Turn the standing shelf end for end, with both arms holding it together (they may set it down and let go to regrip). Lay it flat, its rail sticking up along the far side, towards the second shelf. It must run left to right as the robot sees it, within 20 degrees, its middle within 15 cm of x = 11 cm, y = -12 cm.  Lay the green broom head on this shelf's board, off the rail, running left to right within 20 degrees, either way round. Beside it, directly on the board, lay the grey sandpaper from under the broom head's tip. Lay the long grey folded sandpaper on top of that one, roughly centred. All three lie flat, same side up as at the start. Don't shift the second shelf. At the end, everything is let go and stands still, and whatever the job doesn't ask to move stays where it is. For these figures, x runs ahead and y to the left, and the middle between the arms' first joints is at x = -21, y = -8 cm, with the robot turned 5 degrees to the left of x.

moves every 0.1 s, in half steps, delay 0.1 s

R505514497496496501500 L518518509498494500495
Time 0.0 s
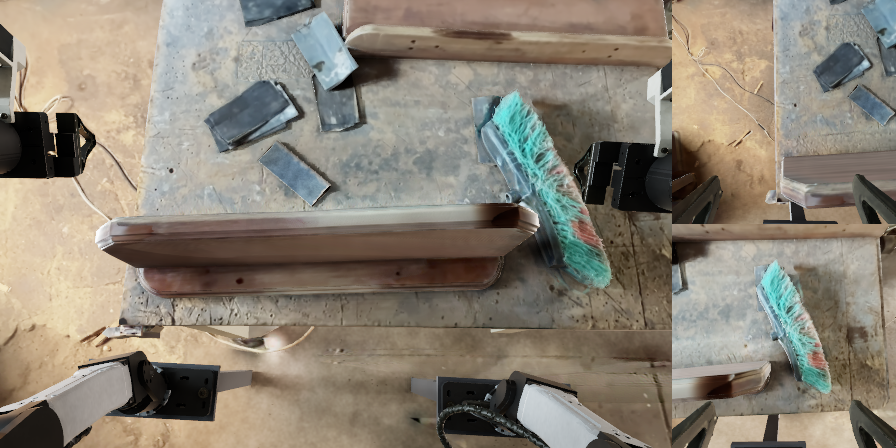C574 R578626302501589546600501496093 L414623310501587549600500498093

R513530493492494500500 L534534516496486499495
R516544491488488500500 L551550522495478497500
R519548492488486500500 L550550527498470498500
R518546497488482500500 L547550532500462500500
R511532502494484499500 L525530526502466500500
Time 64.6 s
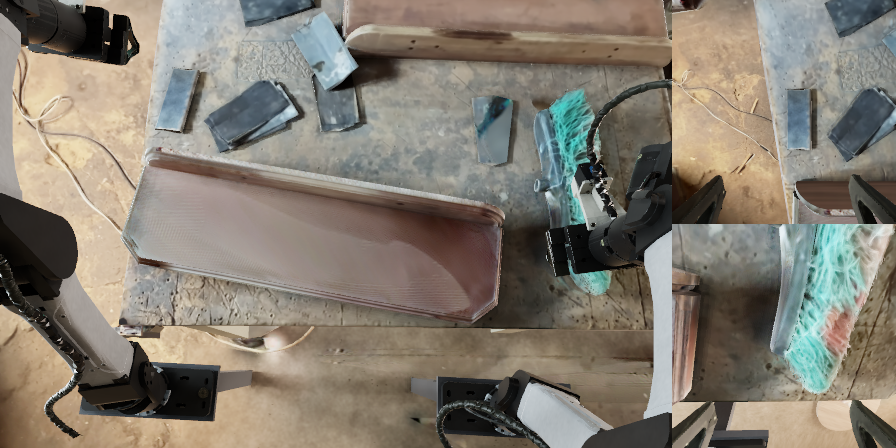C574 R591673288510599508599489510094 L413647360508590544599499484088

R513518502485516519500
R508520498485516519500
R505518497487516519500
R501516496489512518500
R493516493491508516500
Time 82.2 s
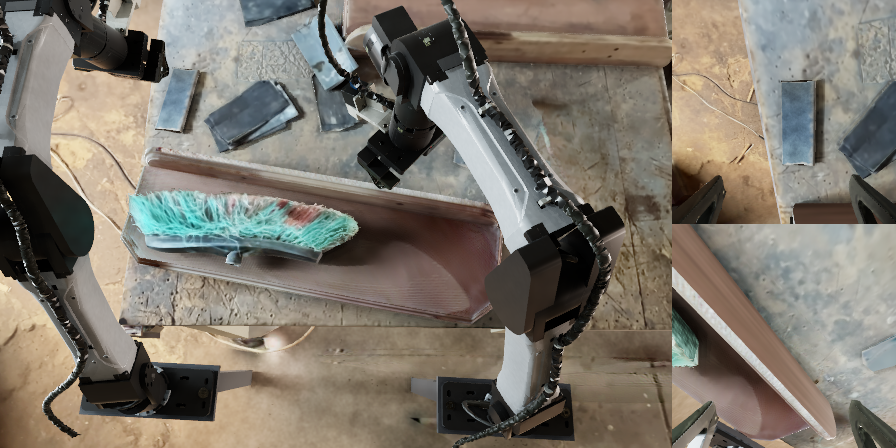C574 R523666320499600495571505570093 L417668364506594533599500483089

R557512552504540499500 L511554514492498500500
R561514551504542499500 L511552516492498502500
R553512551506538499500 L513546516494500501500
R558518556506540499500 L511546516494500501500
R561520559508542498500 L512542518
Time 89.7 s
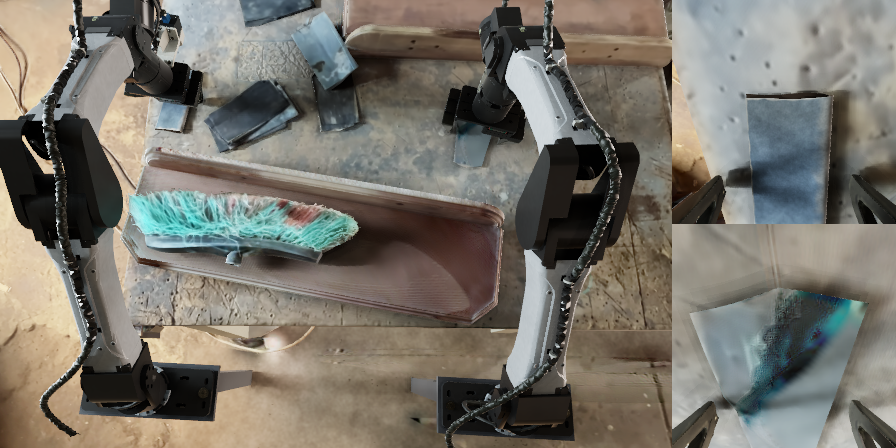C574 R560698349500600499597500474093 L422697369504597524598500483089

R500504500498500502460 L501510494498500498460
R502504498498500500460 L500510492496500499460
R502502498498500500460 L500510490494500499460
R502504498498500500460 L500510488494500499460
R502504498498500500460 L500510488494500499460
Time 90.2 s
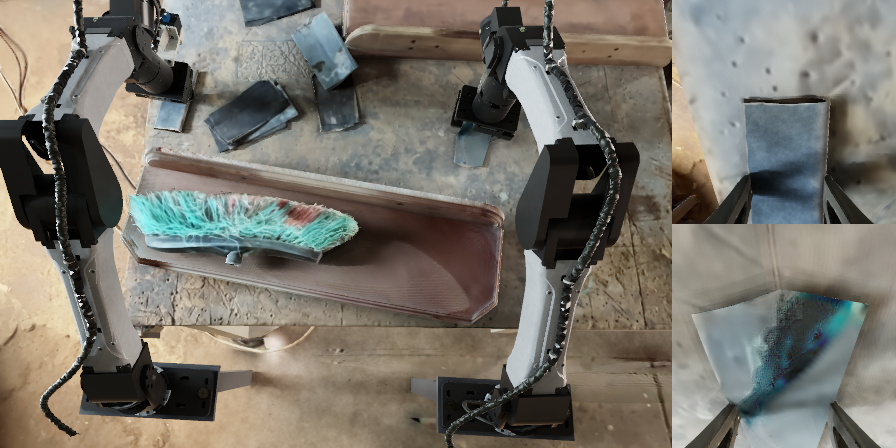C574 R560698349500600499597500474062 L422697370504597525598500483050

L500510490494500499460
R499480494498502500490 L500490492
R496456491 L500468492
R488418470496516501490 L515438485494506499490
R480382451496528499490 L529408482494514501490
R470356429498538498490 L552382473498526500490
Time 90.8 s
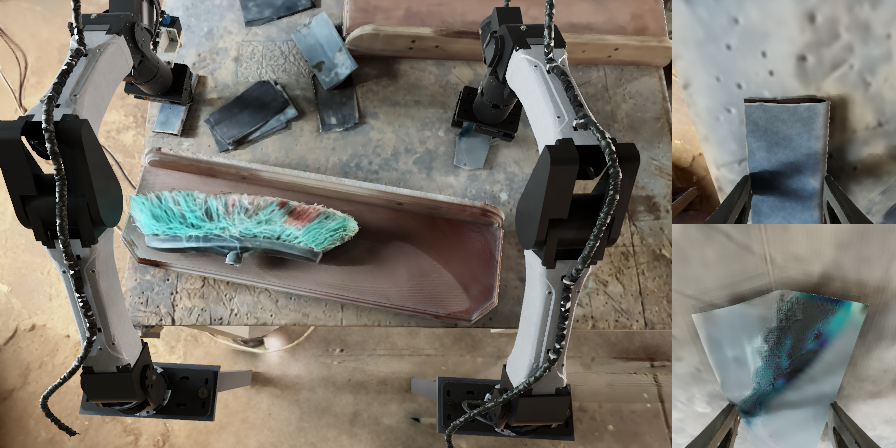C574 R560697345500600494595498469062 L423694366504598519598499482051

R471366445504528499490 L546400483502524500490
R470364432504532499490 L555392469502530500490
R468382412500538500490 L562376455504536497490
R463390385494544499490 L575352445507544496490
R470410410496534499490 L556364462513534495490
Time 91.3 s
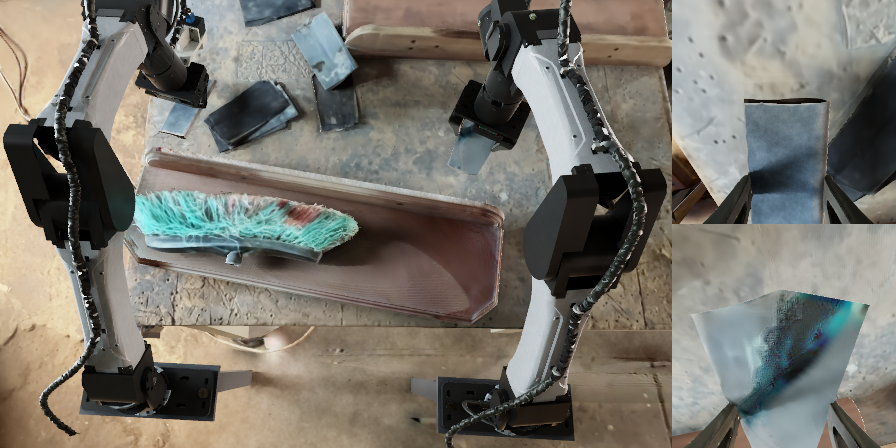C574 R554679335500600495588497453062 L433687360506599510595498467051

R472418422502530500490 L554378463515532493490
R477434425502530500490 L547398460513530493490
R474438411500532498490 L547410448511532494490
R477440433504524499490 L536422456509526494490
R476442431506526501490 L544424453511528494490
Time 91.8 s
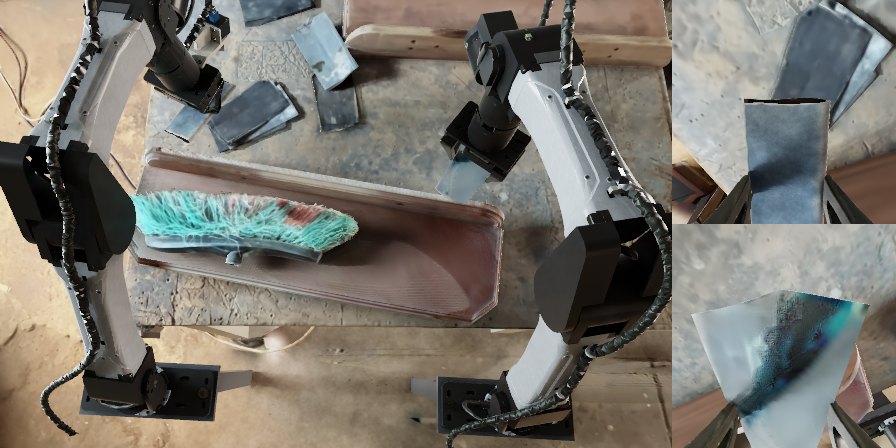C574 R548670320500600491578494438062 L443674351509599508587496451051

R477450423504528499490 L547426450513528491490
R472454410502532500490 L551428437513532491490
R477456433506526501490 L542428457515526491490
R478464431506528501490 L542430457516526491490
R477474425506532499490 L544438453516528491490
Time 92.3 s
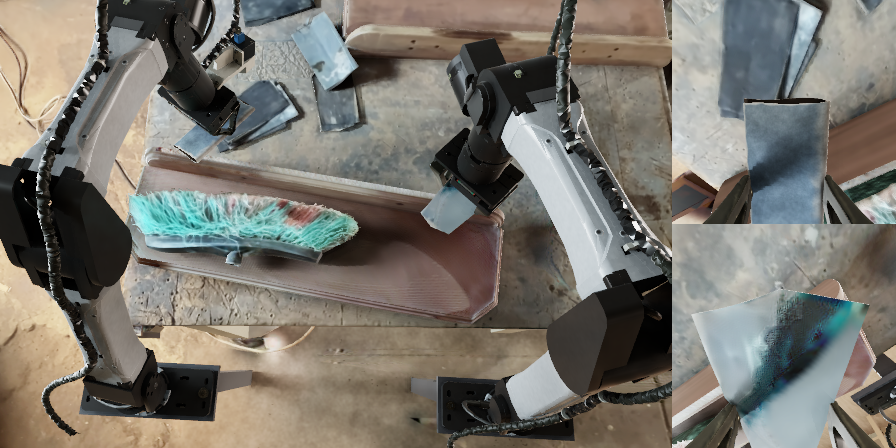C574 R543665305500600492567494426062 L452669340512599506577494437051

R470480412506534499490 L549444437515530491490
R475476436508528500490 L541442457516526491490
R475486444510532500490 L547442458520526488490
R473504446510536500490 L546448452520528488490
R468518433510538500490 L549452437518530488490
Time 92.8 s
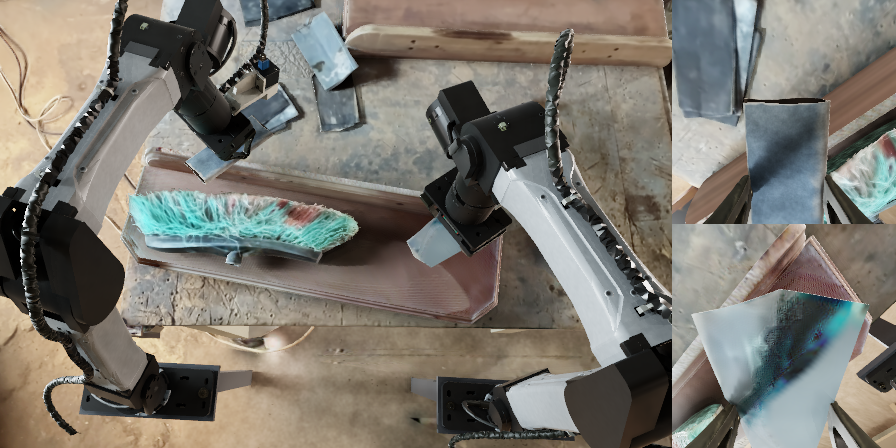C574 R538667291501600491555492417062 L458668327513599503568493427051

R470530453513540502490 L555450436520532488490
R473538477517544503490 L559450435522532486490
R474548493517544503490 L555456436520532486490
R475548509517538503490 L552458441520530486490
R480536520519532504490 L547460450520526486490
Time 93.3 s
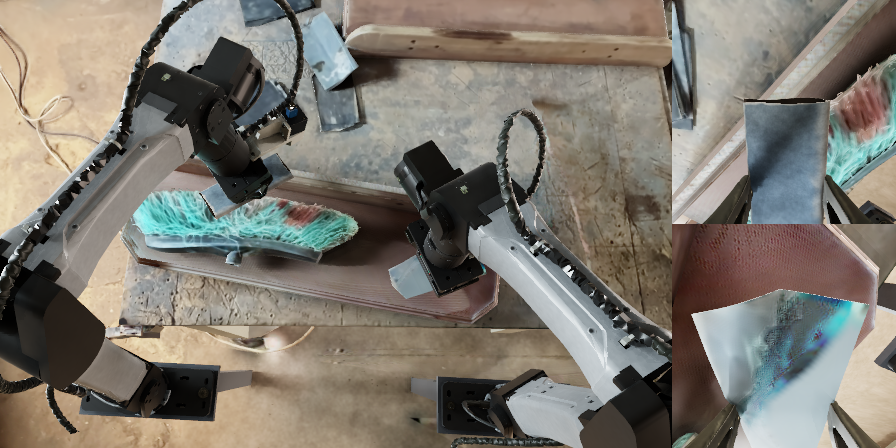C574 R533678282502600492537492408062 L467667313515599503554494416051

R483524528519526504490 L542462457520524486490
R490514522515518503490 L532462475518516486490
R495506515510510500490 L527462482516514487490
R498500511508506498490 L524462487516512487490
R501496506505502497490 L522464488514512487490
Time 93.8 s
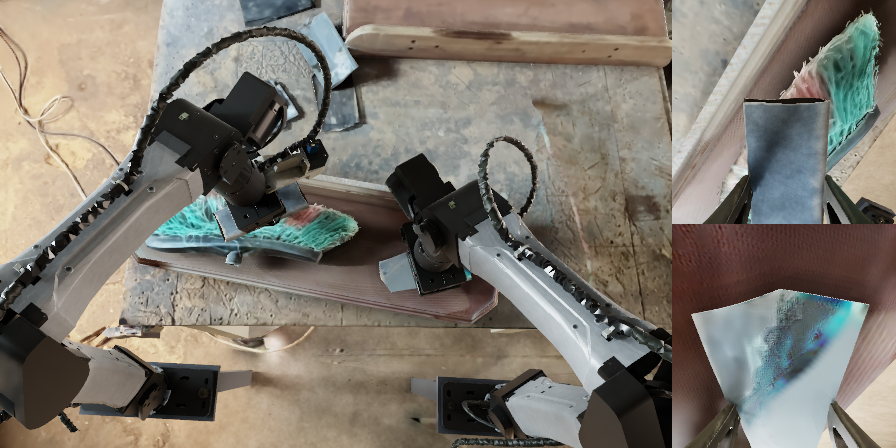C574 R531684285498600498525498403062 L472666304517599504544496410051

R503500504 L517462495514508487490
R504502501 L515460501514506487490
R506502501 L511462504512504489490
R506502501 L511462504512504489490
R505504503 L511462504512504489490
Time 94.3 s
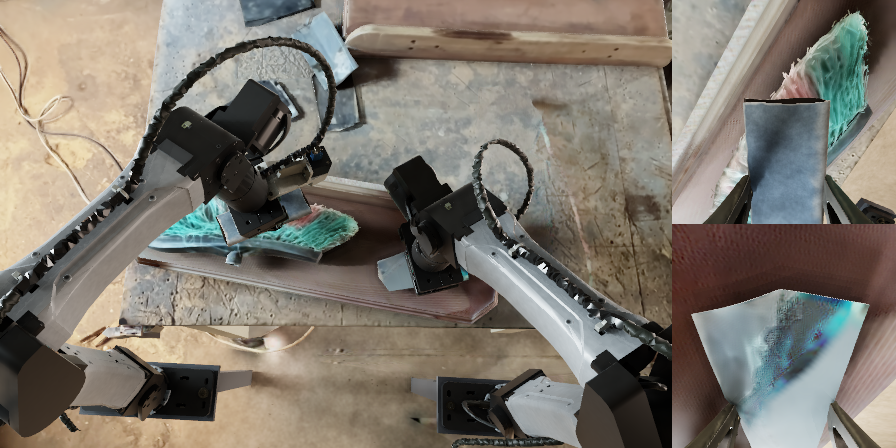C574 R530687285498600498525499403062 L473667302517598504542496409051

R504502501 L511462506512504489490
R504504501 L509464504512504489490
R505502503 L509474504509504492490
R505500503 L507484505505504495490
R506498501 L507492505
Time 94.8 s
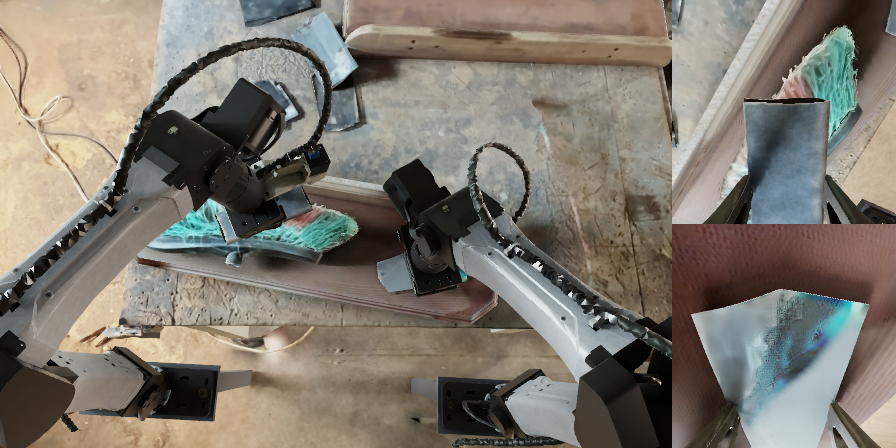C574 R530688285499600498525499403062 L473663302521597508540499409051

R506498501 L505496505
R506498501 L503498504
R506498501
R506498501 L500504500
R506498501 L500504500
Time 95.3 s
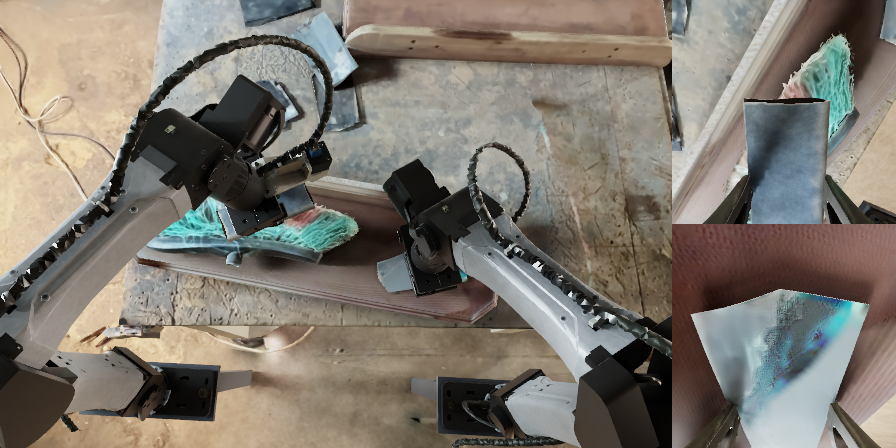C574 R530688285499600498525499403062 L474661303522597509539500408051

R506498501 L500504500
R506498501 L500504500
R506498501 L500504500
R506498501 L500504500
R506498501
R506498501
R506498501
R506498501
R506498501
R506498501504500497522
R506498501504500497522
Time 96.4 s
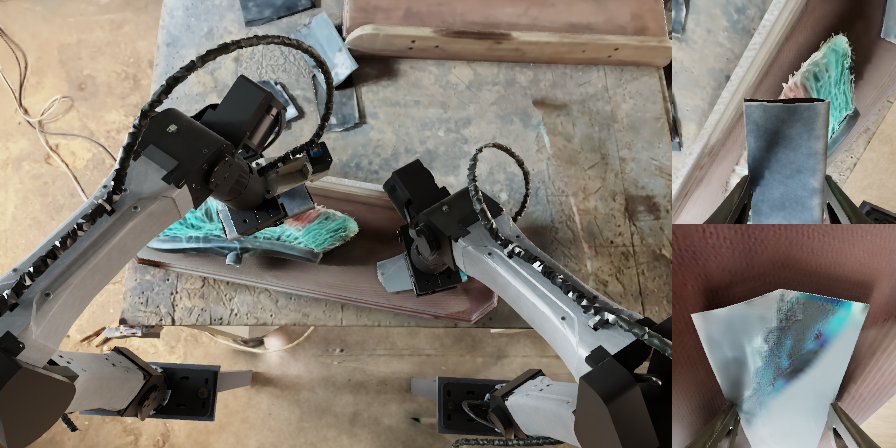C574 R530688285499600498525499403063 L474662303522597509539499408051

R506498501504500497520
R503500505
R504500507
R504500507
R505478505
R507458505
R531442500504490497500 L517500495
R554426493506482499500 L534500487
R563426488506476499500 L542500486500500502490
